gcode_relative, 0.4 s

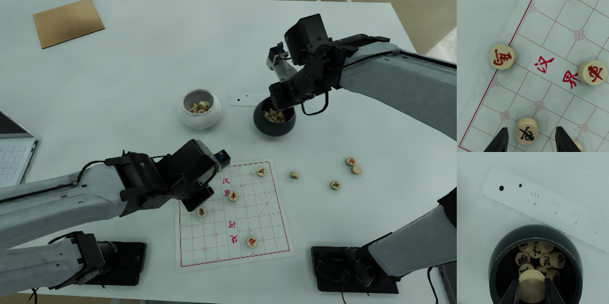R 411 -133 116, 36 19 -91, 41 -91 -3, 25. L 176 72 45, 19 -25 -95, -80 -60 0, 45. Camera 58 -3 561, 40 1 -92, 2 -100 -1

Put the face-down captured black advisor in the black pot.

T1 G91 G1 X1.0 Y0.3 Z-0.1 A0.1 B0.2 C-0.2 S13.7
T2 G91 G1 X0.0 Y0.5 Z-0.4 A0.2 B0.2 C0.0 S45.7
